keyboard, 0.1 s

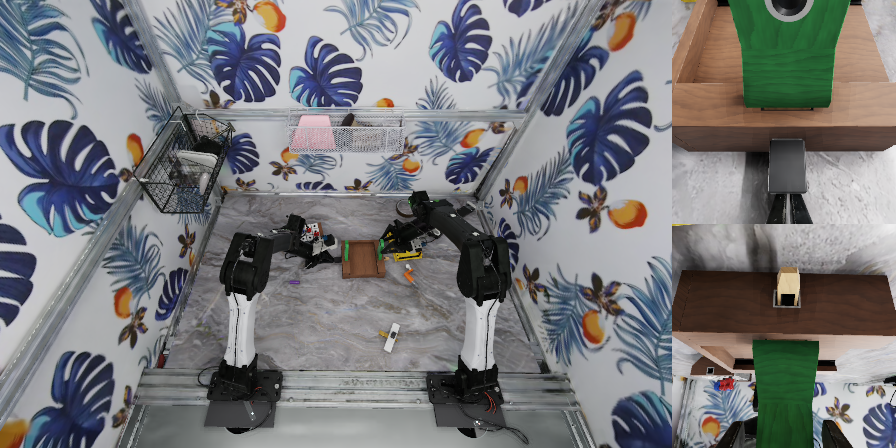R 169 800 553, -69 72 -2, 4 1 -100, 45. L -17 884 546, 81 59 2, 2 -1 -100, 3. Camera 907, 0 78 63, 100 0 0

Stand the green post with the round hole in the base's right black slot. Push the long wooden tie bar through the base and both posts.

R> d7 r8 w1 i1 q1 L> x1
